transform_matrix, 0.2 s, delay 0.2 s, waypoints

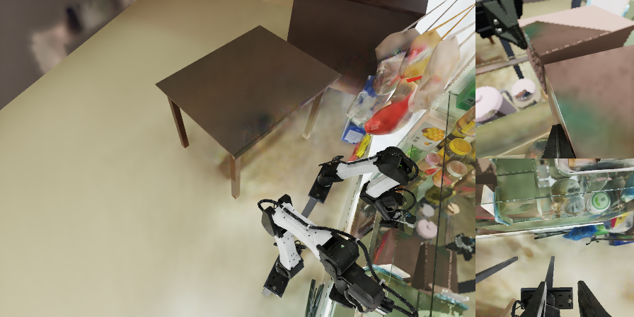R 191 -276 415, 46 -1 -89, -2 -100 1, 32. L 395 185 89, 86 -26 -44, -29 -96 0, 0. Camera -51 -518 1315, -27 46 -85, 86 51 0
right matrix: 0.888 -0.017 0.459 0.191 -0.013 -1.000 -0.012 -0.276 0.460 0.005 -0.888 0.415; gripper: 0.032
left matrix: 0.420 -0.294 0.858 0.395 -0.131 -0.956 -0.263 0.185 0.898 -0.002 -0.440 0.089; gripper: 0.000

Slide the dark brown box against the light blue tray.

right matrix: 0.888 -0.009 0.459 0.191 -0.003 -1.000 -0.013 -0.276 0.459 0.010 -0.888 0.415
left matrix: 0.424 -0.289 0.858 0.392 -0.114 -0.957 -0.266 0.181 0.899 0.015 -0.439 0.086
